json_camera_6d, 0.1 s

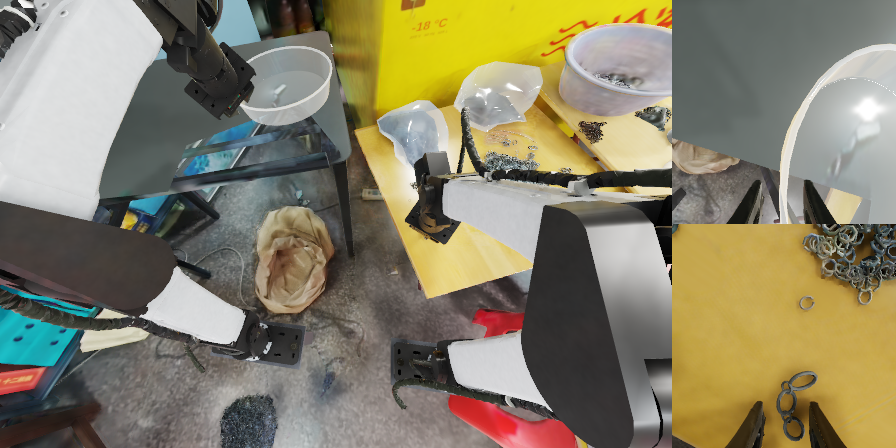R 237 15 563, 28 25 93, 76 53 -38, 32. L -194 -240 435, -9 -11 99, 64 -77 -3, 29. Camera 548, -11 -44 -89
{"right": {"position": [0.237, 0.015, 0.563], "rotation": [0.584, -0.811, 0.044, 0.761, 0.528, -0.377], "gripper": 0.032}, "left": {"position": [-0.194, -0.240, 0.435], "rotation": [-0.760, -0.634, -0.141, 0.643, -0.765, -0.028], "gripper": 0.029}}

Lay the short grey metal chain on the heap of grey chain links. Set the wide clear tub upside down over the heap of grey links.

{"right": {"position": [0.239, 0.015, 0.568], "rotation": [0.583, -0.812, 0.035, 0.762, 0.531, -0.372], "gripper": 0.032}, "left": {"position": [-0.193, -0.242, 0.447], "rotation": [-0.746, -0.652, -0.131, 0.660, -0.751, -0.017], "gripper": 0.029}}
